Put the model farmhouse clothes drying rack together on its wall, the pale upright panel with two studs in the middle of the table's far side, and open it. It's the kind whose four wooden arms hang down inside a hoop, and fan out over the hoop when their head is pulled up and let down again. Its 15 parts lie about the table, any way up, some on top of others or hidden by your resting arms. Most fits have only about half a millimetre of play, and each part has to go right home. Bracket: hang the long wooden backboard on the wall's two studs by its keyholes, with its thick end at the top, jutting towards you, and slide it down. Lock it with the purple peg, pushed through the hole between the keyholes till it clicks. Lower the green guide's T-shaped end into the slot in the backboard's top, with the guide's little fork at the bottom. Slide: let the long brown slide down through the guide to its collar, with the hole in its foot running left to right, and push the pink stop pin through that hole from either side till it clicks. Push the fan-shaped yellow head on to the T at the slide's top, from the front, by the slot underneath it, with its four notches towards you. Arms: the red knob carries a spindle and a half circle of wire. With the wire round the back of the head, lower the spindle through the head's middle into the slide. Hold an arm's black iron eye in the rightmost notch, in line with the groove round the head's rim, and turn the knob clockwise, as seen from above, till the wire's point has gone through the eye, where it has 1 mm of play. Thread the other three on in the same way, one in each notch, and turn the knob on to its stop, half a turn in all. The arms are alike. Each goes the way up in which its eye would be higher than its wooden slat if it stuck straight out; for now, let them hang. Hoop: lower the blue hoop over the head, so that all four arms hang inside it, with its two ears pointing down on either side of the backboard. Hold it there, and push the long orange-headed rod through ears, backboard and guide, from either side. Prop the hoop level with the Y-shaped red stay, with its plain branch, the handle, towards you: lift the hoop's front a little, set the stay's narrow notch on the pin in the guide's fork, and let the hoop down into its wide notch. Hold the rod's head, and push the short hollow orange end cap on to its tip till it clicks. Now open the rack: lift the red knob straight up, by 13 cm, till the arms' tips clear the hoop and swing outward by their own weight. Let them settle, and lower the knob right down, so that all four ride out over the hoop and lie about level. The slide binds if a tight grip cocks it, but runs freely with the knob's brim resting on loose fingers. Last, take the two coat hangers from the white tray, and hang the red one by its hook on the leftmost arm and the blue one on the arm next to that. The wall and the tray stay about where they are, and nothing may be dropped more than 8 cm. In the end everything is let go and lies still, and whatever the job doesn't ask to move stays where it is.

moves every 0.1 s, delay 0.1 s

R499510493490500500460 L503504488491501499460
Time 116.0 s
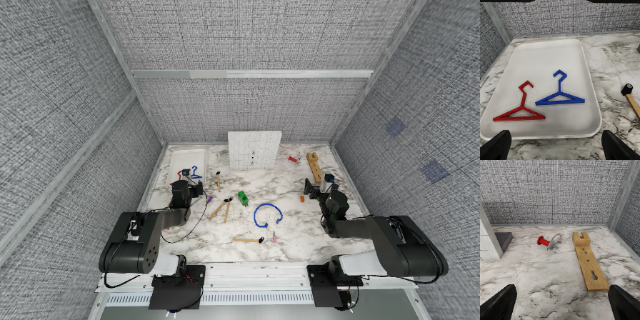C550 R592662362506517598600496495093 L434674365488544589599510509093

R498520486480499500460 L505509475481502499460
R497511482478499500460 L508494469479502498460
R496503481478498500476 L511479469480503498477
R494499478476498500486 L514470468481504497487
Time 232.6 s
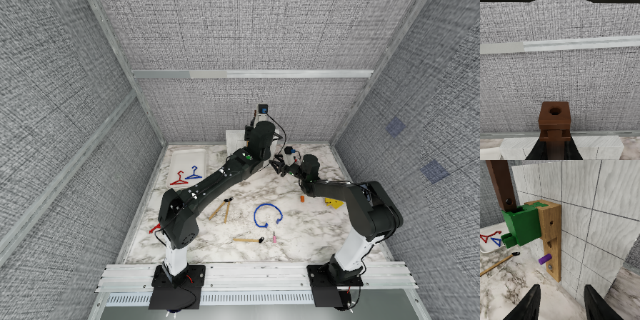C550 R538650386429515569569499572045 L515593389499501600600505501016

L497488503505500495490
L497489503504500496490
L497489503504500496490
L497489503504500496490
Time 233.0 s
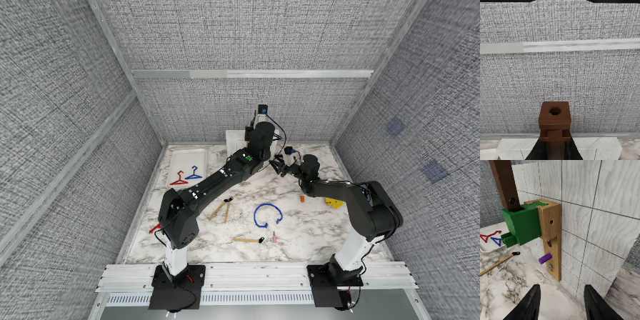C550 R538650386429516569569499572045 L515593389499501600600503501016

L497489503504500496490
L497489503504500496490
L497489503504500496490
L497489503504500497490
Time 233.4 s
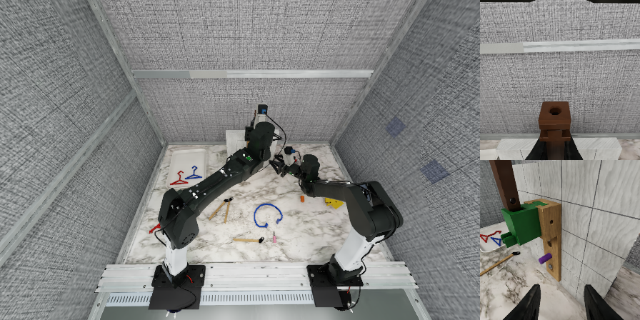C550 R538650386429516569569499572045 L515593389499500600600503501016

L497490502503500497490
L498492501502500498490
L500494500
L501495499
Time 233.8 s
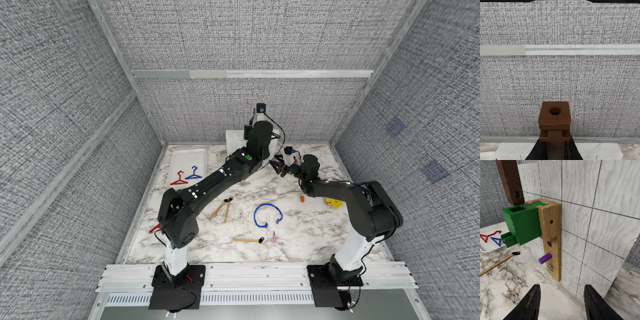C550 R538650386429516569569499572045 L515592389499498600600501501016

L501495499
L500496500
L500496499
L500496499
L500497500
L500498500
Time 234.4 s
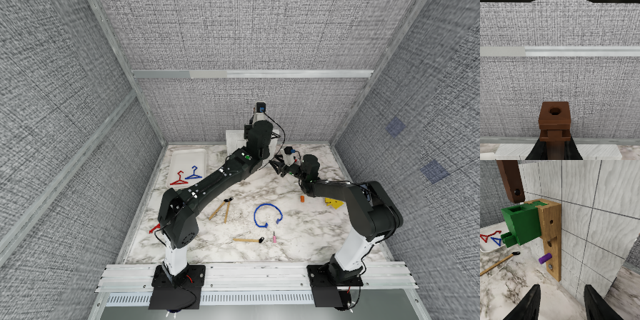C550 R538650386429516569569499572045 L515591389499498600600500501016

hold
L501502500
L501503500
L501502500
L501502500
L500502500
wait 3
L500503500
L499505501497500500490
L499506501497500500490
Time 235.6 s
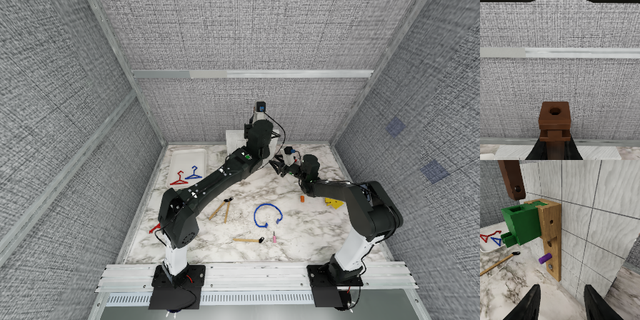C550 R538650386429516569569499572045 L515590389499498600600500501016

L499506501497500500490
L499503501
L499502501498500499490
hold
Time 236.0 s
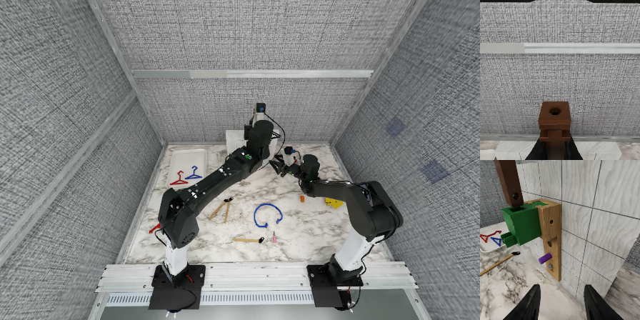C550 R538650386429516569569499572045 L515592389499500600600500501016

hold
hold
L499499501
L499499501
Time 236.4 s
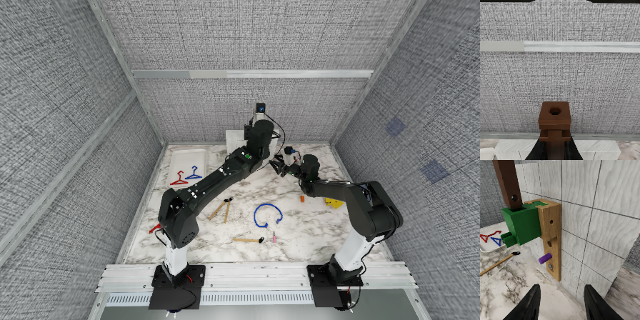C550 R538650386429516569569499572045 L515592389499501600600499501016

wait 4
L499501500501500500490
hold
hold
L500502499
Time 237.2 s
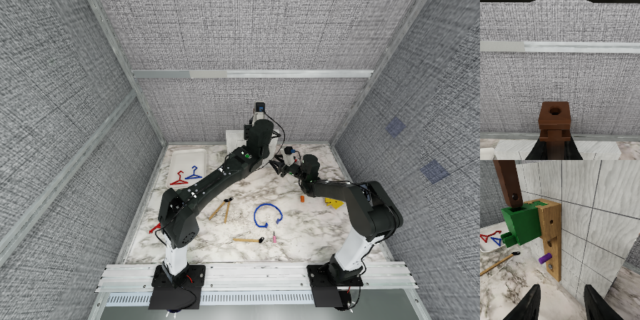C550 R538650386429516569569499572045 L514592390499501600600499501016

L500503499
L500504499
L500502499
hold
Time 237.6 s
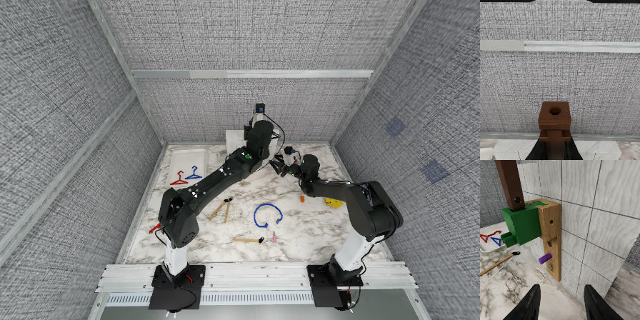C550 R538650386429516569569499572045 L515593390499501600600499501016

L499498499
hold
hold
L499498499
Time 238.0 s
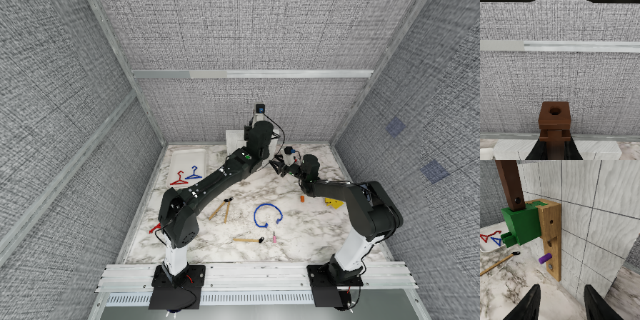C550 R538650386429516569569499572045 L515593390499501600600499501016

L499498499
L499498499
L499498499
L499498499
L499498499
L499498499
L500499499501500500490
L500500498
L501500498
L501499497
L500497497
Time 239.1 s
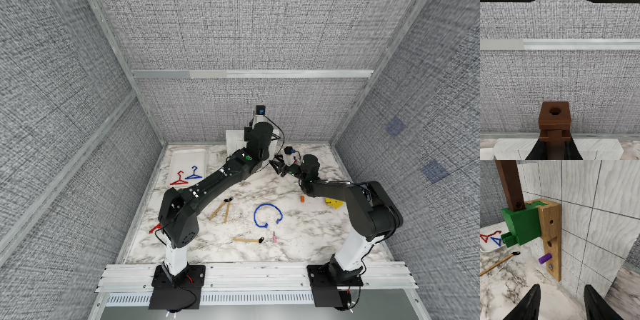C550 R538650386429516569569499572045 L515595390499501600600500501016

L500497497
L500497497
L500497497
L500497497
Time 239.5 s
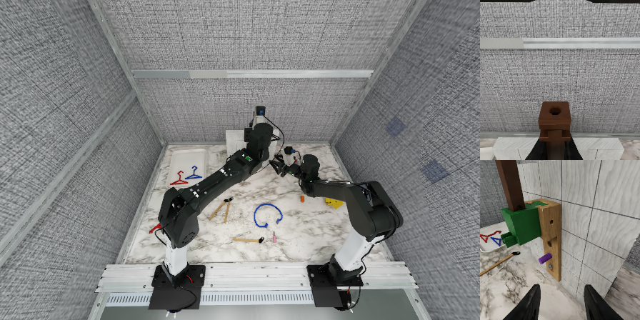C550 R538650386429516569569499572045 L515596390499501600600501501016

L500495497
L500494497
L500493497
L500494497
L499494497
L498494498
L498494498
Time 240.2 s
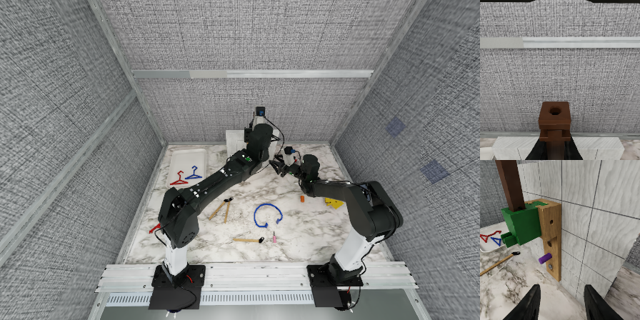C550 R538650386429516569569499572045 L515596390499500600600500501016

L499497499
hold
L501502501
L501502501
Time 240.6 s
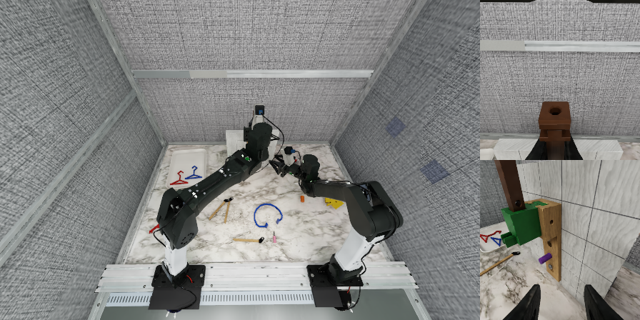C550 R538650386429516569569499572045 L514594389499499600600499501016

L501502500
L501502501
L501502501
L501502500
L501502500
L501502501
L501507500500500501509
L501512500
L501516500
L501516500
L501513500
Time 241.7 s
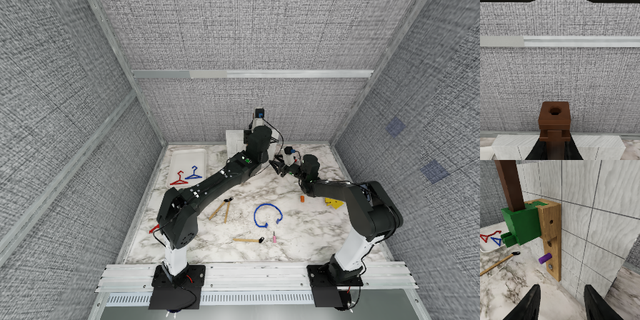C550 R538650386429516569569499572045 L514598390499500600600500501016

L500513499
L500508499
L500503499
hold
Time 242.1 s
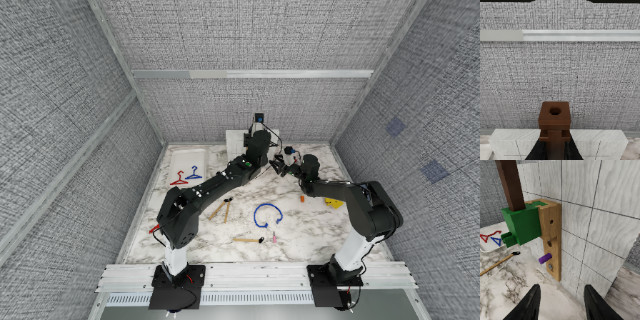C550 R538650386429516569569499572045 L514602390499500600600500501016

hold
hold
L500499499500500499514
hold
L500500499500500500495
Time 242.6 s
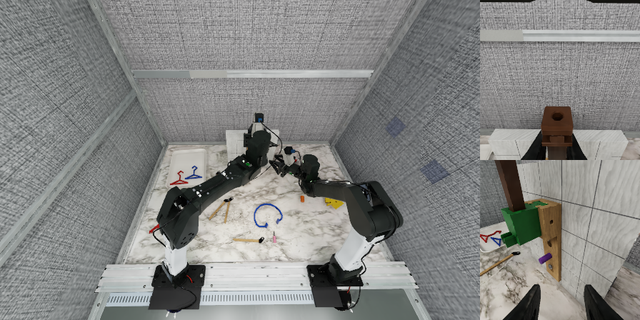C550 R538650386429516569569499572045 L514602390499500600600500501025

L500500499500500500495
L500500499500500500495
hold
L500500499500500500495
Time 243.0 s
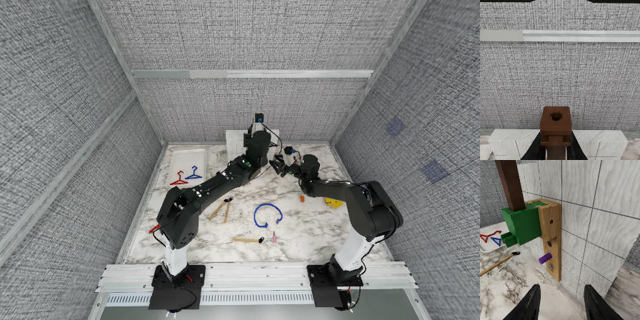C550 R538650386429516569569499572045 L514602390499500600600499501021

hold
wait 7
L500502501
L500504502501500499500
L500510503
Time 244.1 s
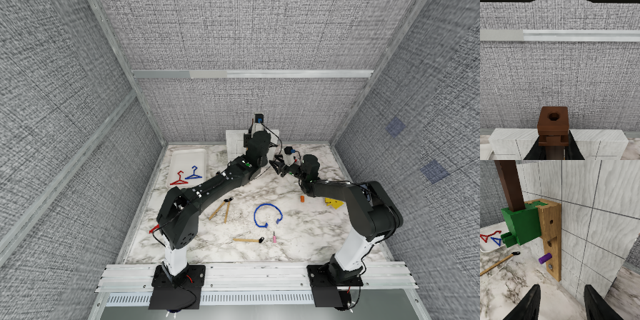C550 R538650386429516569569499572045 L514603390498500600600500502018

L500513505502500498500
L500520505
L500524505
L500529505
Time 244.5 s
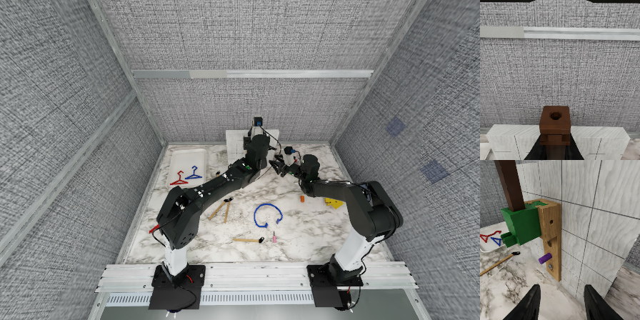C550 R538650386429516569569499572045 L514606389498498600600498502017

L501531506
L501533507
L502536507
L503541508
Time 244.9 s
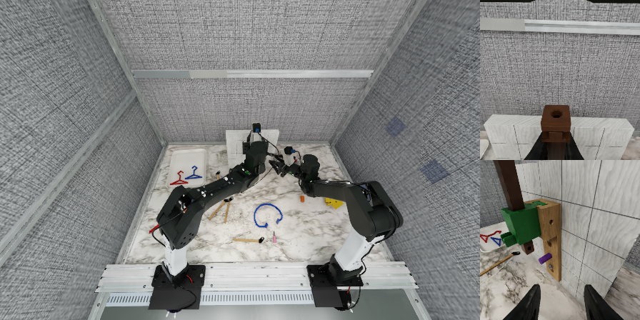C550 R538650386429516569569499572045 L513612389498497600600497502017

L503545509
L504542509497500503500
L504542509496500504500
L503538509496500503500
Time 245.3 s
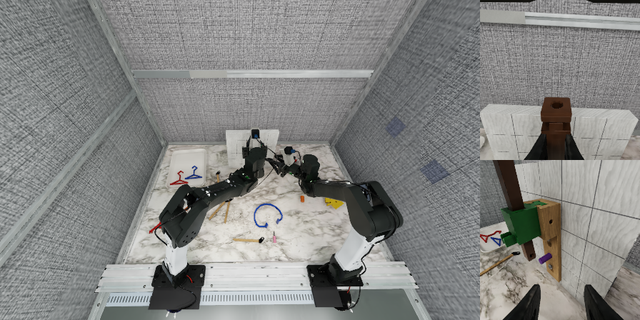C550 R538650386429516569569499572045 L513618389499495600600495501017

L502535508497499503500
L502533508497499503500
L502533508496499503500
L503533508496500503500
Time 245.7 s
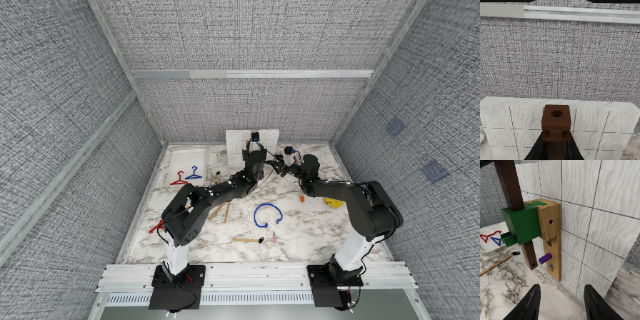C550 R538650386429516569569499572045 L513622389499496600600496501017

L503533507496500504500
L503532507496500504500
L502532507496500504500
L502531507496500504500
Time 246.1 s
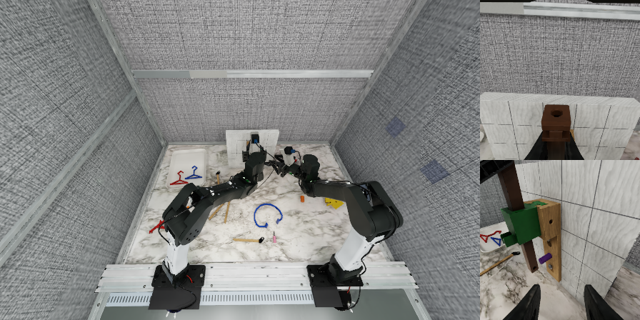C550 R538650386429516569569499572045 L513624389499496600600496501017

L502530507495499504500
L502530508495499504500
L503530508495499504500
L503530508495500505500
L503529508495500504500
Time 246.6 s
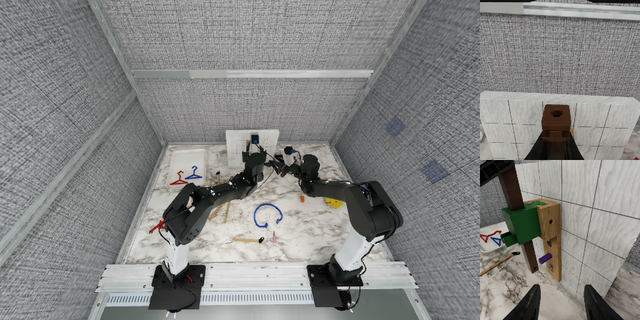C550 R538650386429516569569499572045 L514625389499496600600496501017

L501523506496500504500
L500513504497500502500
L499504502
hold
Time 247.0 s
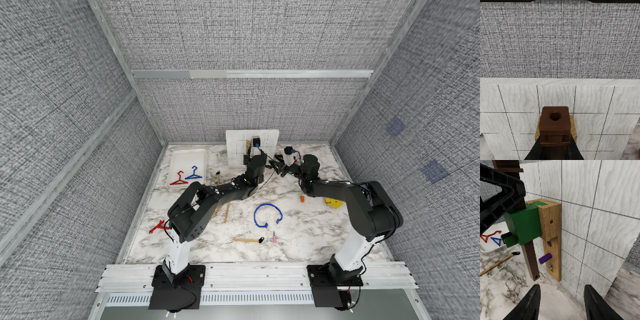C550 R538650386429516569569499572045 L515631390499500600600499501017

hold
hold
hold
hold
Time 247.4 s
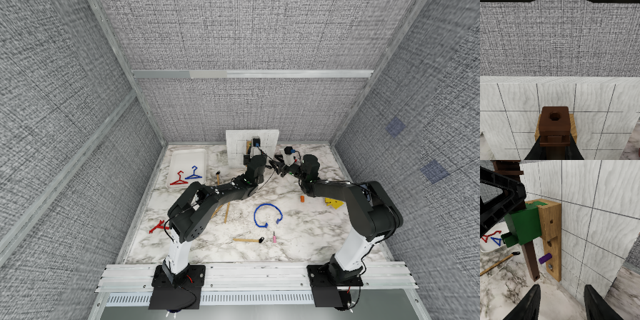C550 R538650386429516569569499572045 L515632390499500600600499501017

L499498501
L499498500
L500498500
L500498500
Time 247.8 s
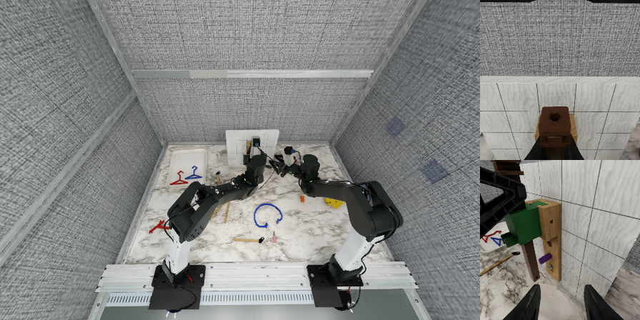C550 R538650386429516569569499572045 L515632390499500600600500501017

L499498497501499499500
L499498494
L499499491
L500500487
L499497485
L499498483
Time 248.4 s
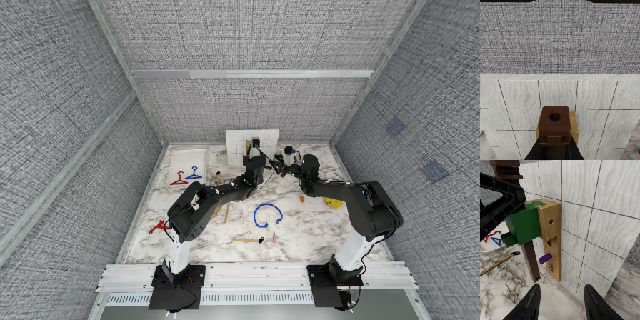C550 R538650386429516569569499572045 L514633389499500600600499501017

L500503478498499500500
L499506475495498501500
L502516462489498501517
L504525452483498501517
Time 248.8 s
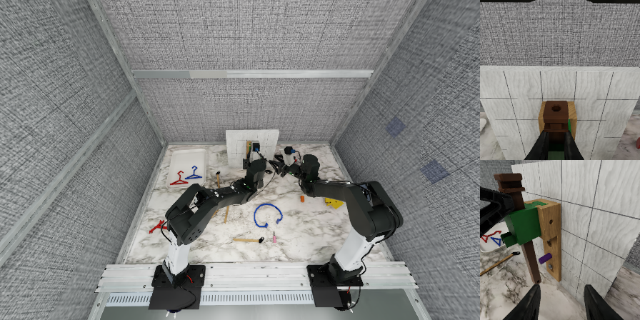C550 R538650386429516569569499572045 L514635385499502600600499501021

L507534439477499502509
L508536432475500502500
L505538429473499502500
L502540428473498502500
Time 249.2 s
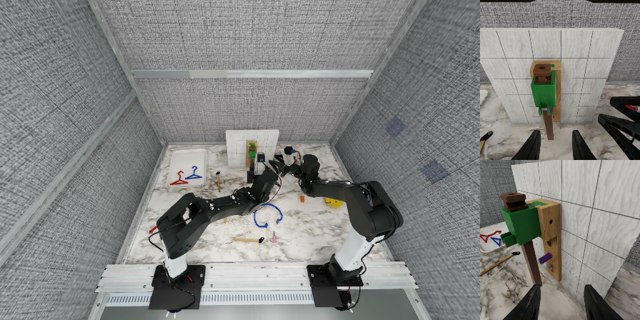C550 R538650386429516569569499572045 L520643367503523597600499498033

L500542428472498502500
L502537428472498502500
L505531426471498500500
L508530425471499499500
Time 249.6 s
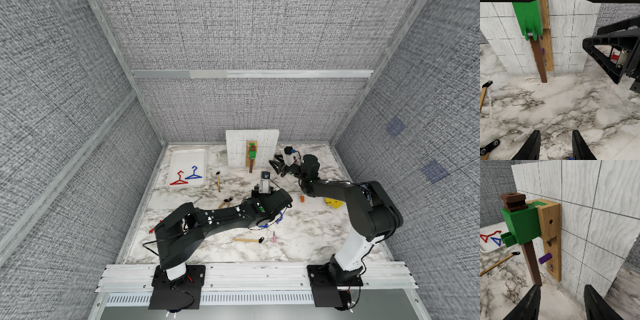C550 R538650386429516569569499572045 L525657343505552585600499495033

L509535423470499500500
L508543422469499503500
L508547422468500504500
L508547422468501505500
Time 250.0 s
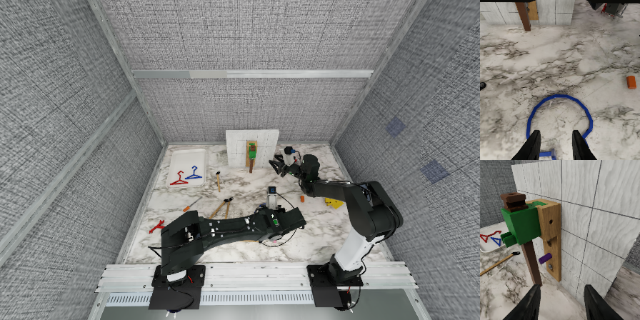C550 R538650386429516569569499572045 L531664323509571569600493494033

L507542426471501505500
L509537430473501505500
L505529446480501505500
L502521460486501505500
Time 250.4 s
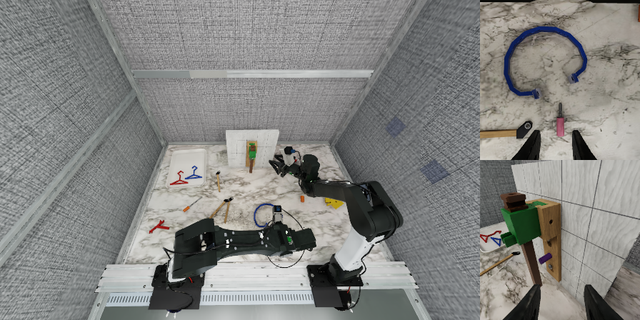C550 R538650386429516569569499572045 L536677302510588546599492493033

L497512477493501504500
L495505488497500504500
L495502493499501504500
L494502495500501504500
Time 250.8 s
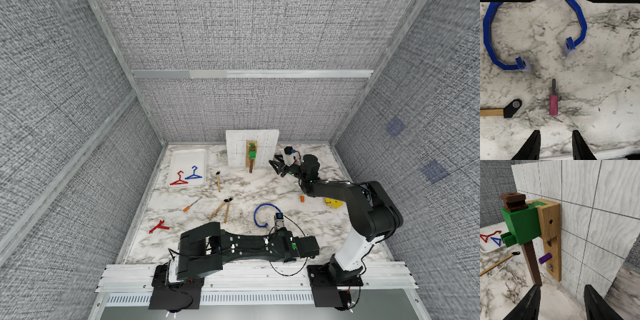C550 R538650386429516569569499572045 L538680296510592537599491493033

L494502496501501505500
L494501496501501505500
L495501497501501504500
L496501498501501503500
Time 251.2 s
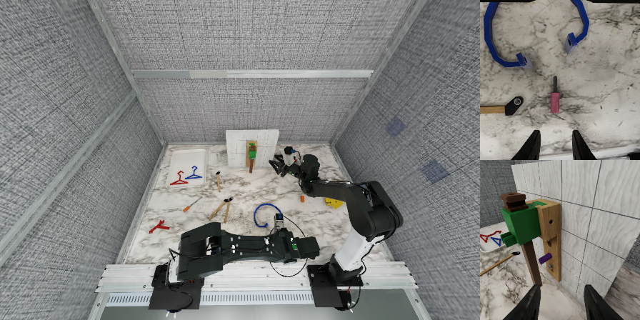C550 R538650386429516569569499572045 L537681295509593537600493493033

L497501500
L498500502
L499500502
L500499502
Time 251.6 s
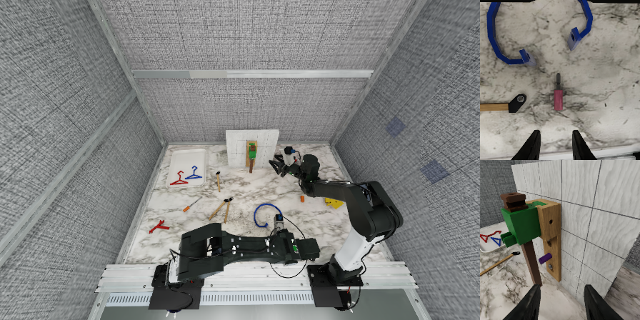C550 R538650386429516569569499572045 L536681294507593536600495492033

L501499502
hold
hold
hold
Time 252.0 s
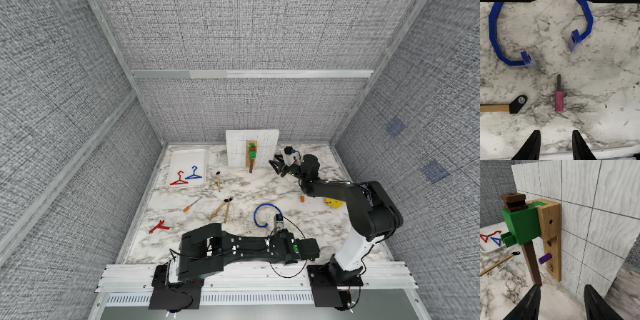C550 R538650386429516569569499572045 L536681294507593537600496493033

hold
L504508504500500499500
L508517507500501498500
L506523510
L503527511500500499500
L497523511
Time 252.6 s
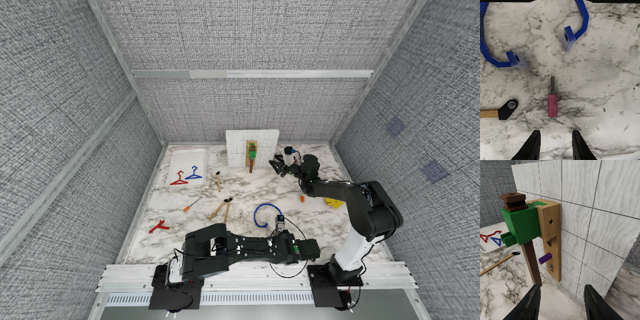C550 R538650386429516569569499572045 L538685295508592538599495491033

L496519509
L497514507
L497511506
L496511506499500501500
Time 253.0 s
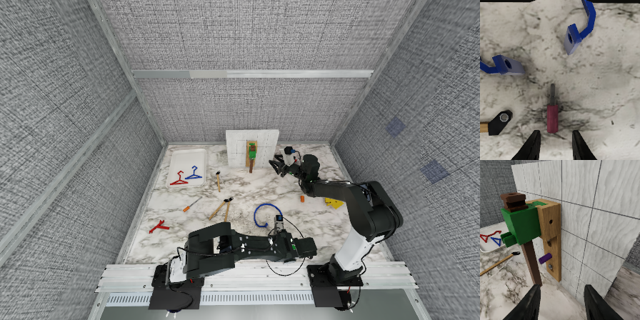C550 R538650386429516569569499572045 L539689297509592538599494492033

L494512506
L493512505
L493510504
L493509503
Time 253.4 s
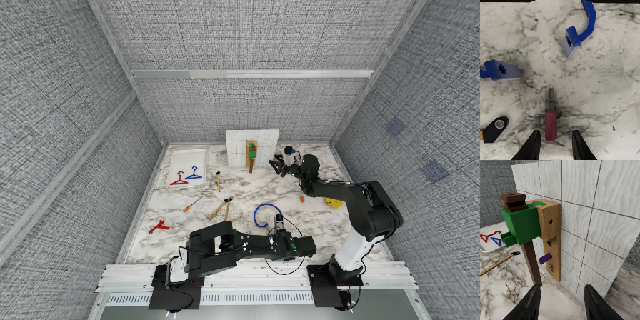C550 R538650386429516569569499572045 L539690298508592538599495492033

L494508502
L494507502
L493507502
L493507502
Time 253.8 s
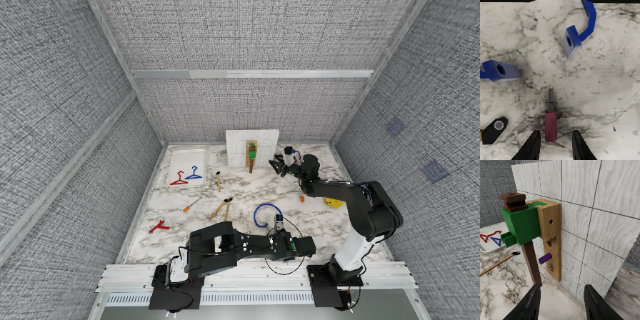C550 R538650386429516569569499572045 L538691298508592538599495491033

L494506502
L497503501
hold
L501501498
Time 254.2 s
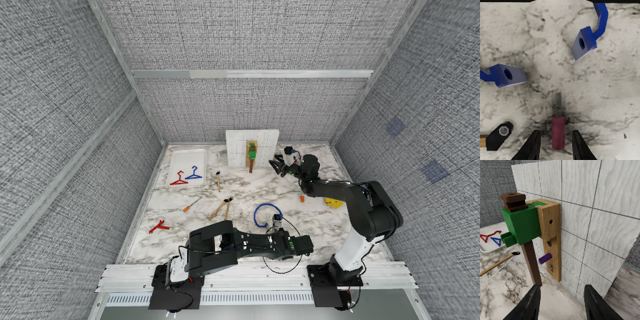C550 R538650386429516569569499572045 L537692299507592538600496492033

L500501498
hold
L500501499500500501466
L500500499500500501466
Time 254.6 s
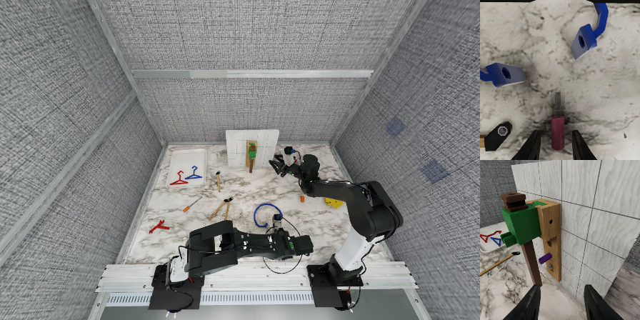C550 R538650386429516569569499572045 L537692299507593537600496492023

L500500499500500501488
L501500499500500500490
L501500499500500500490
L501500500500500500490
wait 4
R500523498494501494500 L496486499500506504490
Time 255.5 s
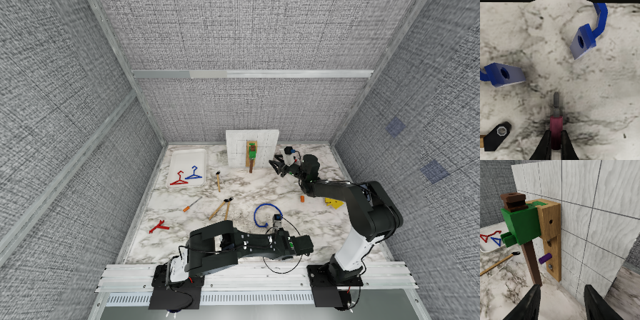C550 R538650386429516569569499572045 L537692299507593537600496492011

R501546496489501488500 L491472498500511507490
R501568493483501482500 L488451501501525508490
R499583490479501479500 L487432504502537507490
R496585488478500479500 L483419518507545503490
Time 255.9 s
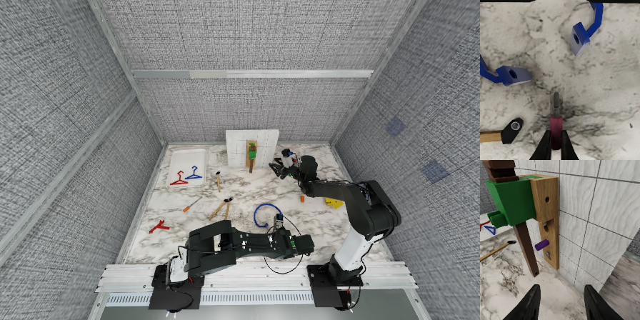C550 R539660385432528568571498571045 L535688298504593536598504479011

R495579488480500481500 L480416530511549499490
R496558492485499485500 L471439547518546499490
R497542494490499489500 L466463557522543500490
R499524496494499493500 L466485565525538500490
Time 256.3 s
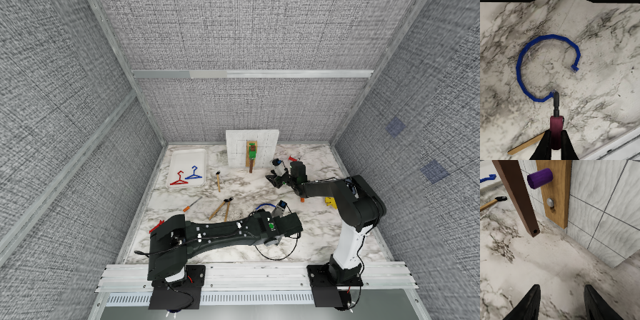C550 R538681382439551561570500571045 L526667309519590540581509442011

R499514498496499496500 L471491569526536498490
R499509498497499498500 L475489570528535494490
R498508498 L479484571530535492490
R498509498 L480480572532534491490
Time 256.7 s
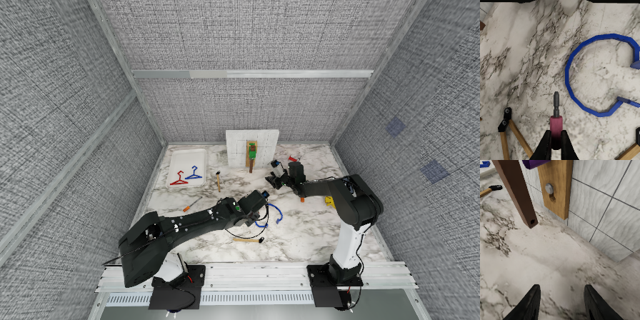C550 R538684382441554560570499571045 L508672329525585546561523424011

R498509498 L482478572534533492490
R498508498 L483480572534532496490
R499505498 L485484571533531500490
R499501499 L493494569530529506490
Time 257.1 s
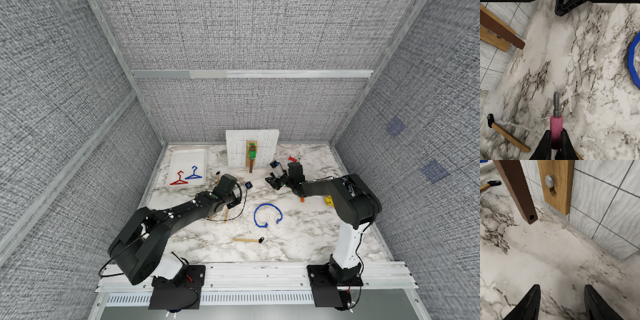C550 R538686381441556558570500571045 L494675352538574556543539419011

L499499568528527509490
L511493568527526510490
L516488569527525510490
L517485562525520508490
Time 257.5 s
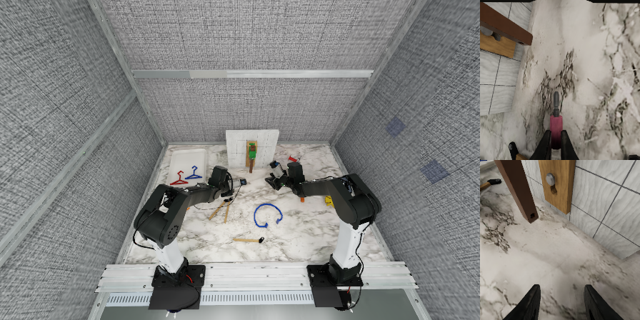C550 R537686381441556558570500572045 L490685370541572557518554418011

L515488554521516507490
L514487538516512504490
L514485527513508501490
L514481517511505498490
